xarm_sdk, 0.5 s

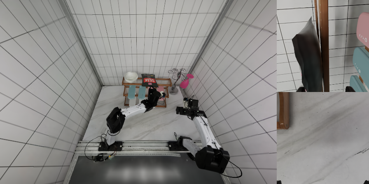R 265 -347 163, 56 -7 -82, -12 -99 0, 91. L 419 -61 297, 99 -3 -13, -13 4 -99, 44. Camera -127 61 889, 65 0 -76, 0 -100 0
right.set_servo_cartesian([265.2, -346.5, 162.5, 179.8, -34.5, -6.5])
right.set_gripper_position(833)
left.set_servo_cartesian([418.5, -60.7, 297.5, -97.7, 2.1, -92.0])
left.set_gripper_position(405)

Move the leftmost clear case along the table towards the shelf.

right.set_servo_cartesian([265.3, -346.5, 162.5, 179.8, -34.5, -6.5])
right.set_gripper_position(838)
left.set_servo_cartesian([341.5, -28.7, 312.6, -98.3, -2.0, -88.9])
left.set_gripper_position(469)
